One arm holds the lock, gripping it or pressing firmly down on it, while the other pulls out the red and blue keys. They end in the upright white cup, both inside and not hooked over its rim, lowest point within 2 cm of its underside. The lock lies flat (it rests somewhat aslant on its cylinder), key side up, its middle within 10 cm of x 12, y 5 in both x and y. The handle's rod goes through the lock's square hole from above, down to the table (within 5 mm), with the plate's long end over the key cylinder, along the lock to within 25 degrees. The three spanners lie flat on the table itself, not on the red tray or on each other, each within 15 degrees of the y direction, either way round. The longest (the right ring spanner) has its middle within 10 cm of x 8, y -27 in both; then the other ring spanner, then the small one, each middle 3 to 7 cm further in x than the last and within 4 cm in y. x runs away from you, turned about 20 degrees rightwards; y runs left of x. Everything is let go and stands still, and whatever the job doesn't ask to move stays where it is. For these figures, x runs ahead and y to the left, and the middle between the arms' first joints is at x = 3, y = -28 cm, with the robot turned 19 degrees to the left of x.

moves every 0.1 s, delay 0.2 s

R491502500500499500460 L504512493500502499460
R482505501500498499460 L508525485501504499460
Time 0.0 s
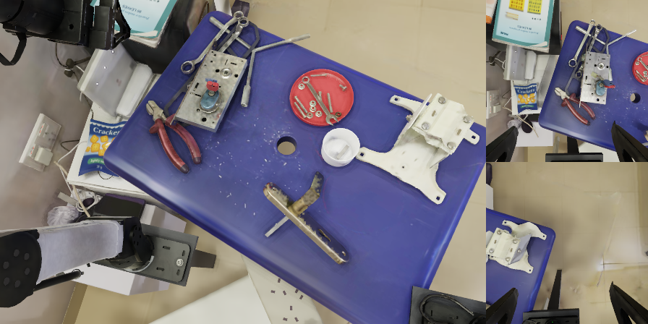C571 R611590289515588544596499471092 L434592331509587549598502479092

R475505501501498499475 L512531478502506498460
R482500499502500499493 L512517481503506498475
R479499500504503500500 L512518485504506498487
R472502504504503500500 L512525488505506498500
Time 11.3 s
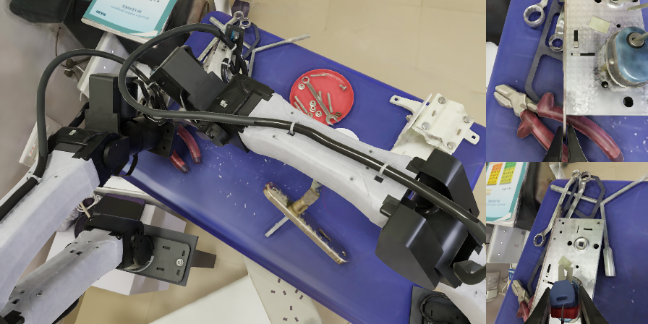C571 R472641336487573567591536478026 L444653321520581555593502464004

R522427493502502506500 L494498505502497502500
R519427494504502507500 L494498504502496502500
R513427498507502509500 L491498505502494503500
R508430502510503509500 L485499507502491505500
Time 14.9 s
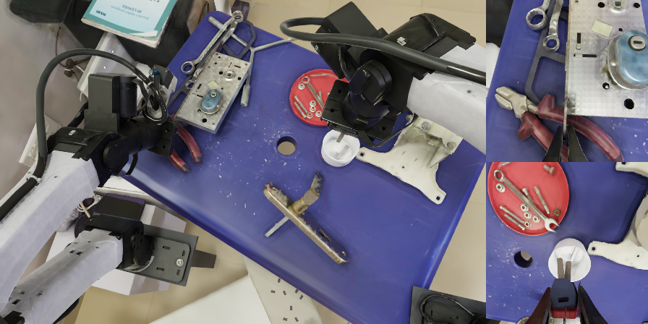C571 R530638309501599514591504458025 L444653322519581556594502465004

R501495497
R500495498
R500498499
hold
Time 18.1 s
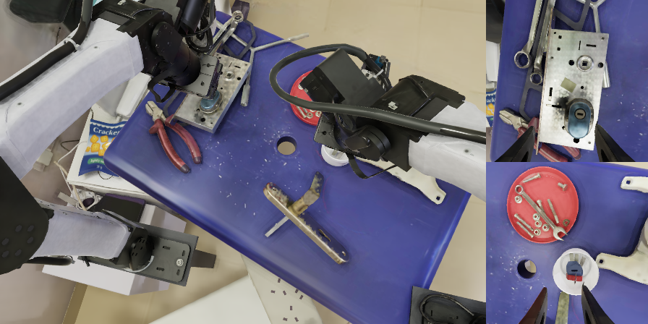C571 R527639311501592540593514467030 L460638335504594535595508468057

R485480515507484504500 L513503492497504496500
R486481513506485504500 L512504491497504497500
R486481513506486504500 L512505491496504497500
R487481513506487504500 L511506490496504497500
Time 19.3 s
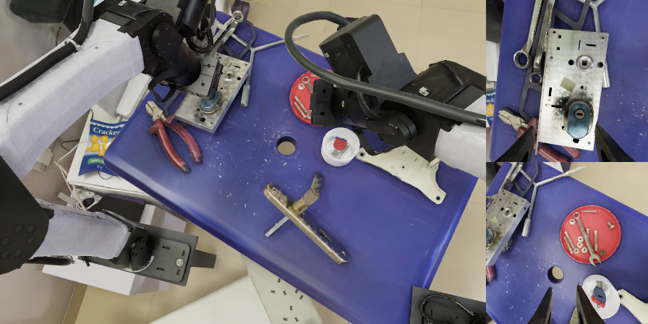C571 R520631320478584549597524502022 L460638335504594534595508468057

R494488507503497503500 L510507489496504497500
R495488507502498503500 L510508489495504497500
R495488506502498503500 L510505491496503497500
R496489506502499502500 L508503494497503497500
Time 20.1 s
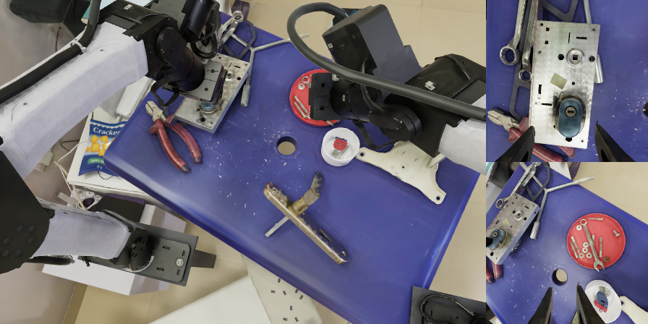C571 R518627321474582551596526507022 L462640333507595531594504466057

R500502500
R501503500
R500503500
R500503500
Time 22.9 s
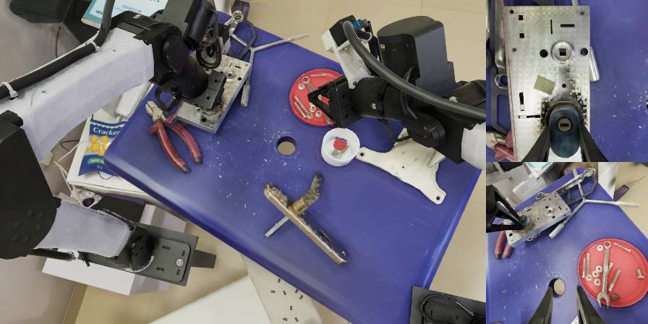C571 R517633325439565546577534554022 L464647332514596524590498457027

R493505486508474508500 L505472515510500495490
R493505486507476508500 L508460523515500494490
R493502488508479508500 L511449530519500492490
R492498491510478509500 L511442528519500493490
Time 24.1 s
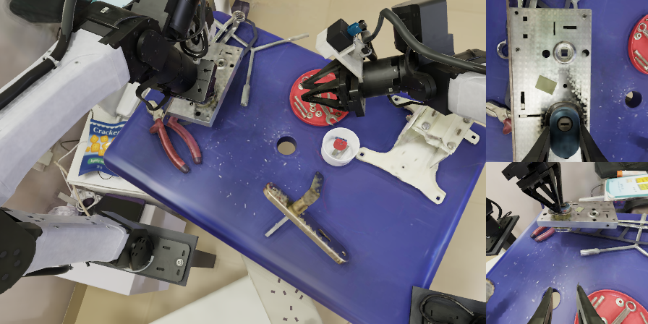C571 R511633327407536508516520597022 L462635327514594531596495471027

R498493494512483509500 L489483482506474495490
R498493496511489508500 L488482482506472494490
R499490496508494507500 L488483482506471494490
R499489497505496505500 L487485483505471494490
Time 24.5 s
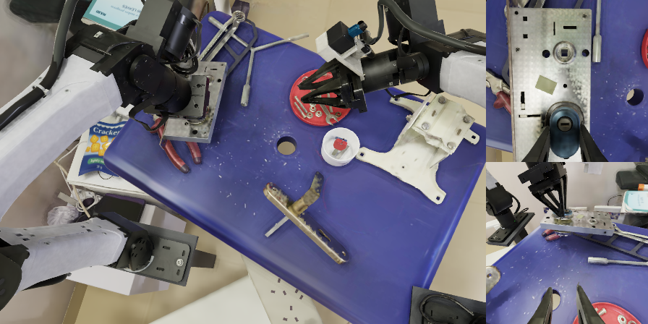C571 R510633326405532496501515599022 L459637319510595530599493489027

R499489497504497504500 L487487482505471494490
R499488497503498504500 L488489481504471495490
R500486497503498504500 L488494479503471495490
R500485497503498504500 L489498479502471495490
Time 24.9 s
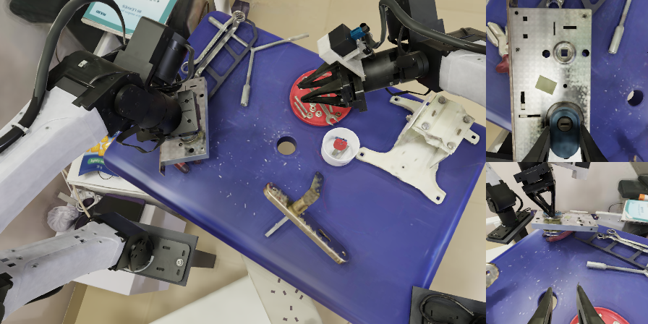C571 R510632326405530495498509600022 L456637308505596528598490518027

R500484496503498504500 L492505488503475495490
R500483497503498504500 L496509498505480495490
R500482497503498504500 L498504505507487497490
R500482497503498504500 L497501504506492500490
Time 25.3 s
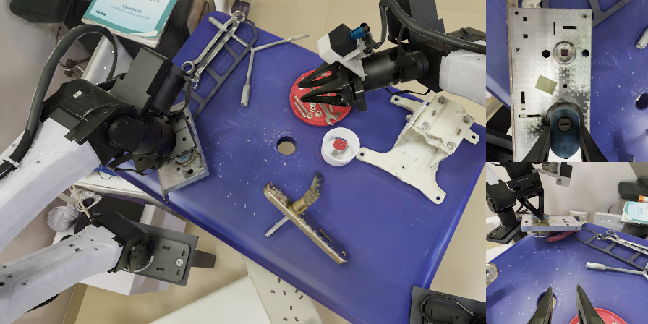C571 R510631326405530495498509600022 L454641300502597524592488539027

R500481497503498504500 L496501502503495501490
R500482497503499503500 L495505501501496503490
R500482496503499503500 L495507500500497503490
R500482496503499503500 L494510498499497504490
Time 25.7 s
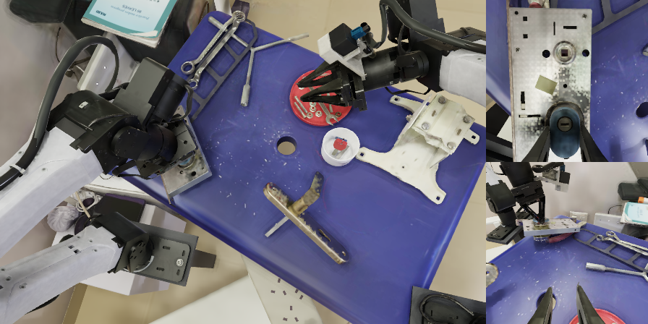C571 R510631326404529495498508600022 L454644299502597525589487544027

R500481496503499503500 L493512497498497505490
R500483496503499503500 L492515496498497505490
R500488497502499503500 L492516495497497506490
R500493497 L492516495497497506490
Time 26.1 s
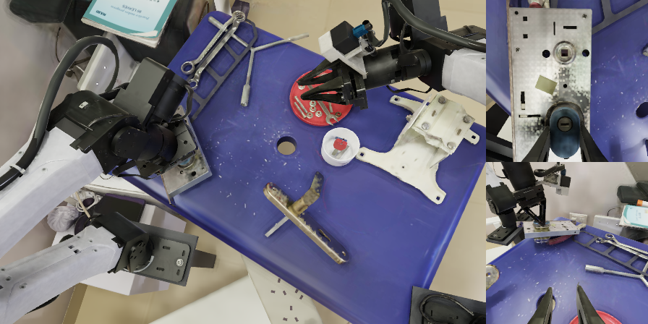C571 R510628326404528496497506600022 L454644299502597525589486544027

R501495497 L492516495497497506490
R501496497 L492516495497497505490
R501498498 L492516495497497505490
L491516495497497505490
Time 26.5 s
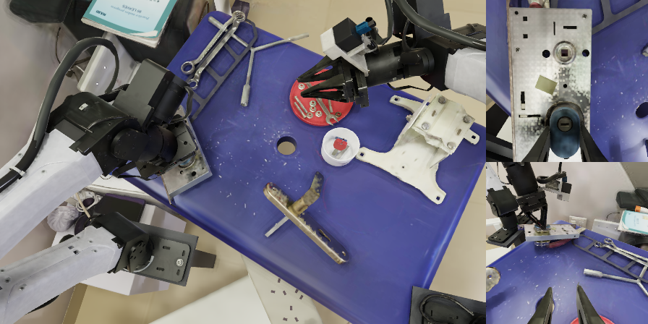C571 R509626325404526495496504600022 L454644299502597525588486545027

R501503499 L491516495497497505490
R501503499 L492516495497497505490
R500503499 L492516495497497506490
R500502499 L491516495497497506490
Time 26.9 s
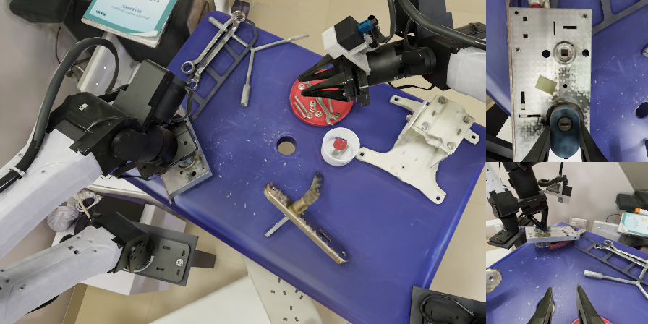C571 R509625325404526495496504600022 L454644299502597526588486545027

L491515495497497505490
L491516495497498505490
L492516495497498505490
R509500498500505499500 L497502499499499501490
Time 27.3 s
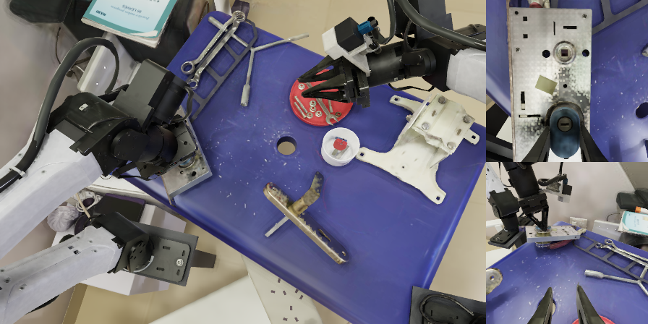C571 R510626325404526495496505600022 L454644299502597526588486545027

R518500497499510498500 L502488503502499497490
R525499497497515497500 L508475507505500492490
R520499500496513497500 L508475508505500493490
R525500500494517496500 L509470508506501493490
R532501499494521496500 L510465510507502494490
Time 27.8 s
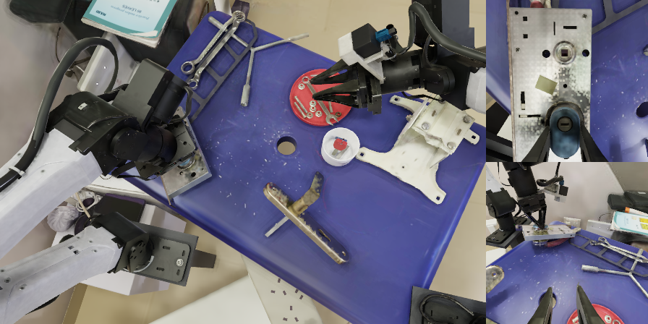C571 R515624323403525504505502600022 L454643299503597524588486545027

R539501500494525496500 L517465510507508498490
R540500502493527497500 L523468510507513501490
R526504504493520498500 L531475511509518502490
R513508506492512498500 L535479512511521501490
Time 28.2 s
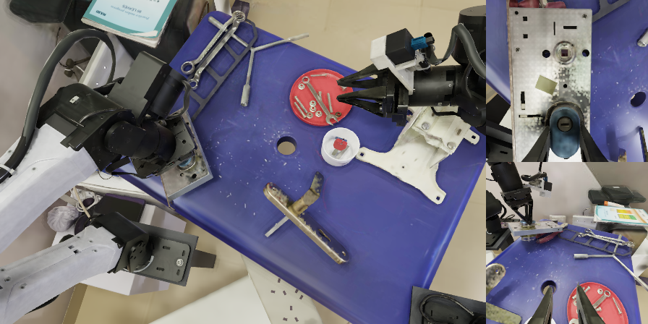C571 R526622321406526523524502597022 L456639297506598521590486542027

R504507507495506498500 L536481512512522500490
R502504507498504498500 L537481512512522499490
R501502506499502499500 L536485511512522499490
R501500506 L535489511511521500490
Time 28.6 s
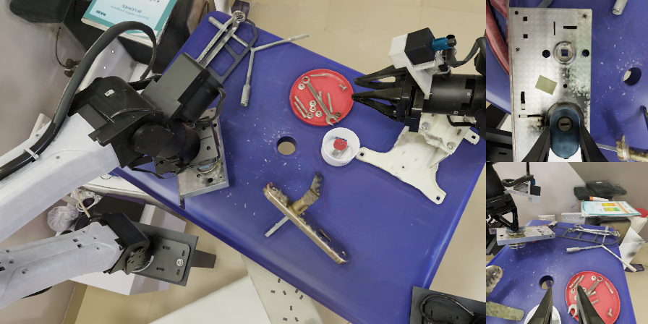C571 R530622321409528532535506593022 L467640296509598519598488516027

R501500506 L525487512511515499490
R500499506501501499500 L514491512509508499490
R500498507 L508494512509504498490
R500497507 L505500510508502499490
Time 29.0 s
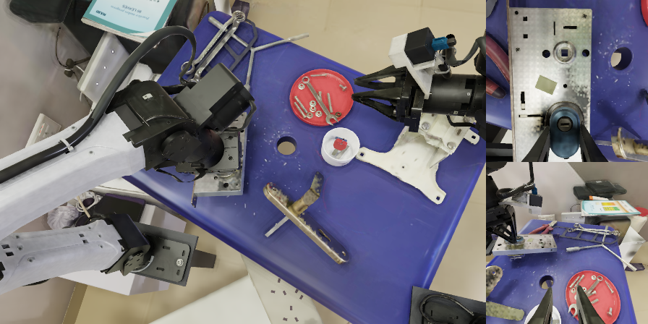C571 R530622321409528532535507593022 L473642296511598519599489499027

R500496507 L501504506506501501490
R500496507 L499504505505501502490
R500495507502501500500 L501500507506501501490
R499494507 L501500506505500500490
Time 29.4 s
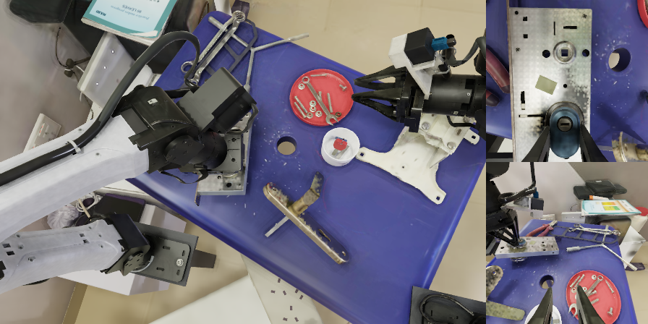C571 R530622321409528532535507593022 L474645297512597521599489497027

R499493507503500500500 L500502504504500501490
R499492507503500500500 L500503503503500501490
R499491507503500500500 L500504502
R499492508503500500500 L500502502
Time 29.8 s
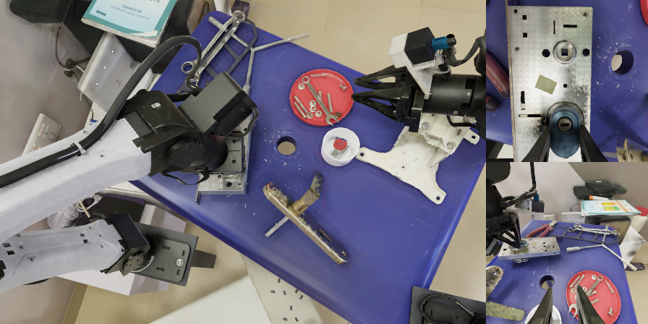C571 R530622321409528532535507593022 L474646298512597522599489496027

R499491508503500500500
R499492508503500500500 L500500502
R499492508504500500500 L500500502
R499492508503500500500
R499495506
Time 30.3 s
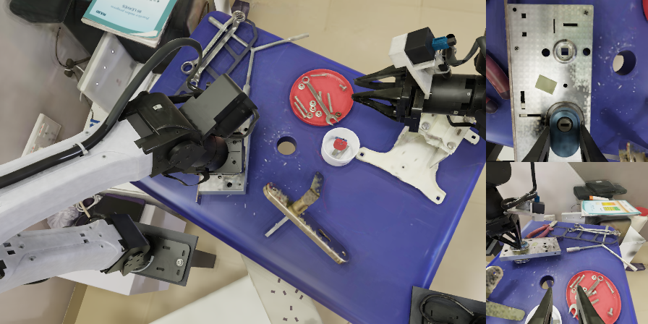C571 R530621321409527532535507593022 L474647298511597523599489496027

R499498504
R500502502
R500504501
R500504501
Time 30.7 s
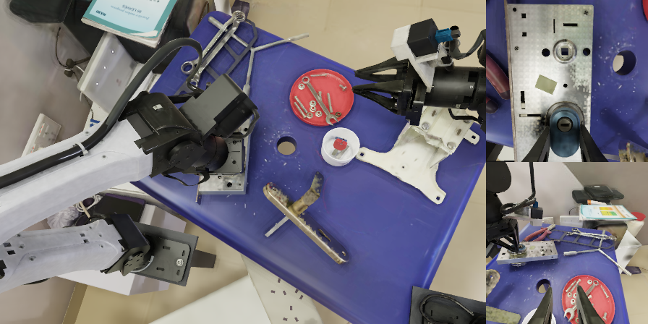C571 R530619323409526533535504594022 L474647298511597523599489496027

R500504501
R500504501
R500503501
hold
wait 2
